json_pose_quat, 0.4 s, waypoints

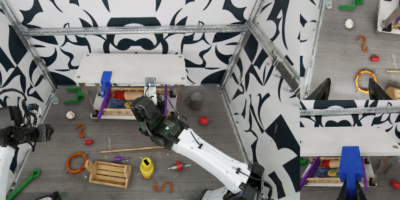R 340 -85 371, 96 -3 -28, -3 -100 -1, 12. L 268 367 225, 57 6 -82, 9 -100 0, 61. Camera -110 -83 889, 63 0 -77, -1 -100 -1
{"right": {"position": [0.340, -0.085, 0.371], "rotation": [0.008, 0.801, -0.015, 0.599], "gripper": 0.012}, "left": {"position": [0.268, 0.367, 0.225], "rotation": [0.016, -0.953, -0.043, -0.301], "gripper": 0.061}}

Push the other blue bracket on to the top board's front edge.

{"right": {"position": [0.339, -0.088, 0.368], "rotation": [0.012, 0.802, -0.011, 0.597], "gripper": 0.000}, "left": {"gripper": 0.060}}
